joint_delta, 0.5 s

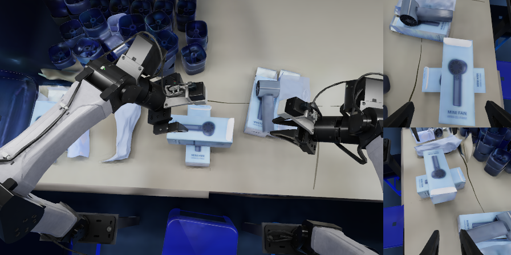R joints -5 77 62 -63 -50 -75, 263 -200 193, 20 76 -62, 97 -26 -1, 29. L joints -33 98 88 -55 31 49, 292 28 194, 2 -61 -79, -100 -3 -1, 91. Camera 53 -4 802, 31 2 -95, 5 -100 0

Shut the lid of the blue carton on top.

R500500500500500499499 L512479535421522527501
